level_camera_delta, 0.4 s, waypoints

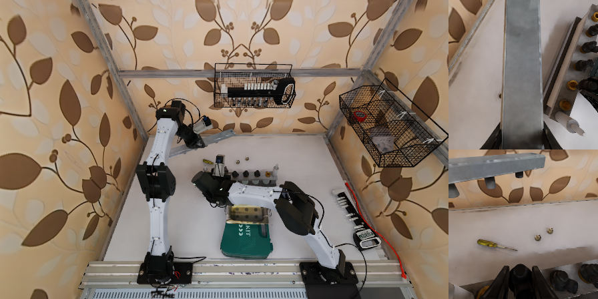R -19 724 530, 17 31 94, 98 -1 -17, 26. L -115 657 626, 52 82 22, 42 -3 -91, 38. Camera 879, -1 75 67, 100 1 0

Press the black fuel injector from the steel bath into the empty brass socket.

R505507499503502499474 L500500500500500500462
